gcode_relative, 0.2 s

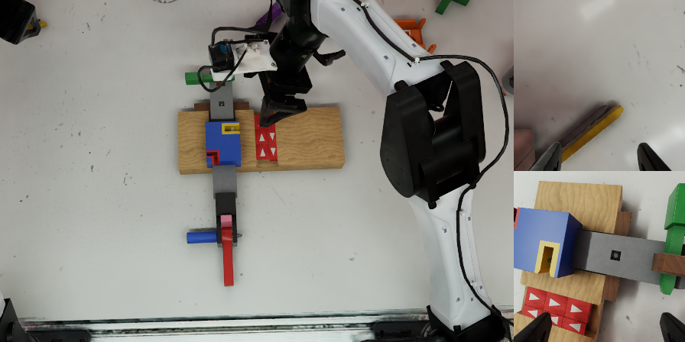R 379 -43 59, -24 41 -88, 96 22 -17, 92. L 527 347 39, 29 -18 -94, -51 -86 1, 59. Camera 0 0 854, 31 -5 -95, -3 -100 4

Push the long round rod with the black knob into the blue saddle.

T1 G91 G1 X0.0 Y0.0 Z0.0 A0.0 B0.0 C0.0 S91.7
T2 G91 G1 X3.4 Y-0.1 Z-6.4 A-0.1 B-0.1 C-0.2 S59.7
